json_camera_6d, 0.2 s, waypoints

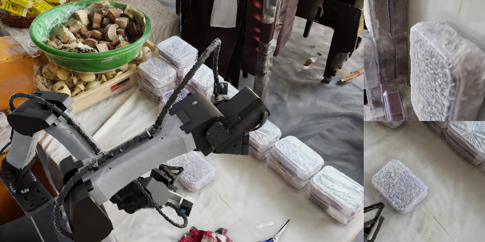R 78 36 839, 7 4 100, 99 7 -7, 93. L -15 168 1059, 62 -19 76, -26 86 43, 66. Camera 917, 0 -73 -68
{"right": {"position": [0.078, 0.036, 0.839], "rotation": [0.075, -0.997, 0.031, 0.995, 0.073, -0.074], "gripper": 0.093}, "left": {"position": [-0.015, 0.168, 1.059], "rotation": [0.737, 0.465, -0.490, -0.259, 0.864, 0.431], "gripper": 0.066}}

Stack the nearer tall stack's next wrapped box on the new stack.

{"right": {"position": [0.078, 0.037, 0.838], "rotation": [0.075, -0.997, 0.031, 0.995, 0.072, -0.074], "gripper": 0.093}, "left": {"position": [-0.024, 0.161, 1.057], "rotation": [0.748, 0.473, -0.466, -0.262, 0.855, 0.448], "gripper": 0.066}}
